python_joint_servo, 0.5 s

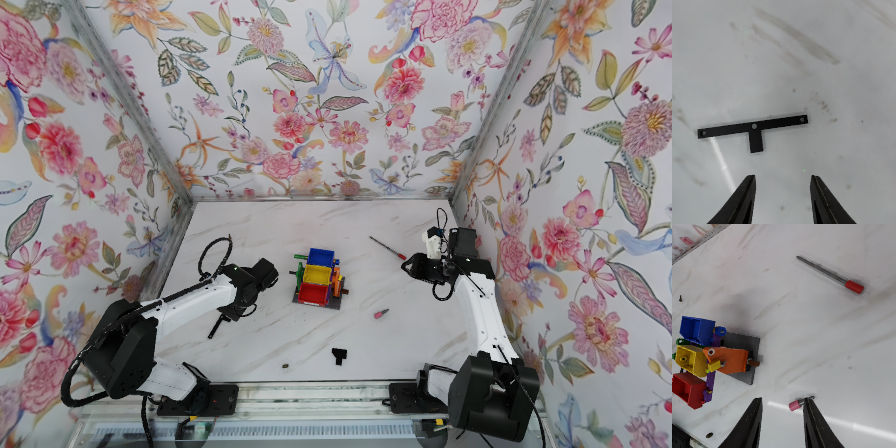R joints -12 71 57 -48 -32 5, 300 -277 189, 50 43 -75, 0 -86 -50, 31. L joints -35 87 53 -59 -32 -100, 243 247 91, 28 46 -84, 89 -45 5, 41. Camera -120 -61 901, 64 0 -77, -1 -100 0
right.servo_j([-0.217, 1.236, 0.991, -0.839, -0.558, 0.079])
right.gripper.move(0.031)
left.servo_j([-0.605, 1.514, 0.927, -1.027, -0.564, -1.740])
left.gripper.move(0.041)

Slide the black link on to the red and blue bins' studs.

left.servo_j([-0.554, 1.539, 0.834, -0.975, -0.507, -1.805])
left.gripper.move(0.042)
